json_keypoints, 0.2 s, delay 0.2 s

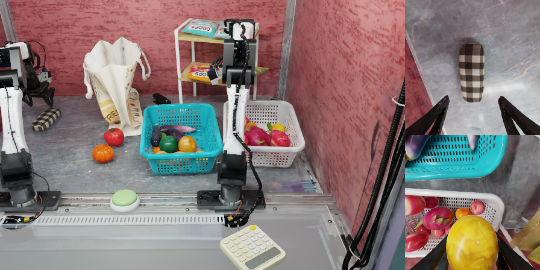R 402 -355 177, 6 2 -100, 100 3 7, 63. L 484 411 95, 22 -5 -98, -18 -98 1, 84. Camera -861 -207 761, 86 -1 -52, -1 -100 0
{"right": {"points": [394.7, -358.1, 296.4, 361.2, -356.3, 174.0, 443.7, -354.2, 179.4]}, "left": {"points": [457.7, 416.8, 211.9, 474.4, 359.9, 95.2, 492.9, 462.5, 94.4]}}

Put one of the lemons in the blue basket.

{"right": {"points": [386.7, -295.9, 294.8, 350.6, -296.3, 174.1, 427.6, -294.6, 175.6]}, "left": {"points": [457.6, 416.9, 212.1, 474.4, 360.0, 95.4, 492.9, 462.8, 94.7]}}
